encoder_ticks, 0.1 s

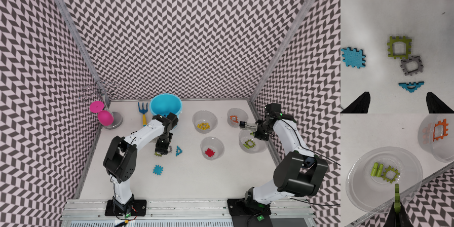R joints -17 90 76 -57 0 -84, 336 -405 151, 29 -9 -95, 88 -37 30, 4. L joints -34 105 83 -67 -1 -110, 287 115 96, 0 0 -100, 97 -25 0, 79. Camera -103 74 892, 63 1 -78, 0 -100 -1
1853,3075,2909,1399,2048,1089,4,1666,3247,2998,1282,2040,801,79

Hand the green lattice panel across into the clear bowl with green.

1846,3125,2816,1526,2050,1104,0,1666,3247,2998,1282,2040,801,80
